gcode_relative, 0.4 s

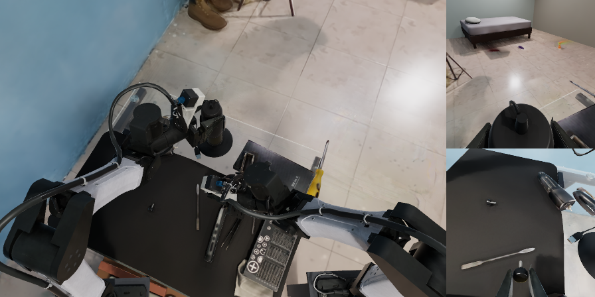R 245 38 82, 29 80 -53, 96 -27 11, 15. L 430 34 172, 56 -81 -20, -82 -57 3, 55. Camera 19 8 862, 41 0 -91, -3 -100 -1

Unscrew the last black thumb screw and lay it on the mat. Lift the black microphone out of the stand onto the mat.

T1 G91 G1 X-23.7 Y37.0 Z-19.0 A-3.4 B6.0 C-5.3 S0.0
T2 G91 G1 X0.0 Y0.0 Z0.0 A0.0 B0.0 C0.0 S14.2
